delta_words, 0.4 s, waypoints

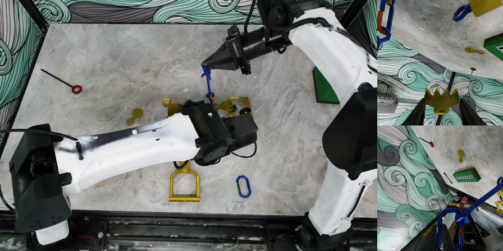R 40 463 377, -90 42 -10, 41 76 -50, 6. L -37 529 280, -34 59 73, -72 34 -61, 44. Camera 698, -2 91 42, 100 2 0

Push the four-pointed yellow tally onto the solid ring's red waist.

R right 0 tipaway 0 close 6 L right 40 up 14 away 16 tipaway 7 cw 12 tipleft 9 close 44
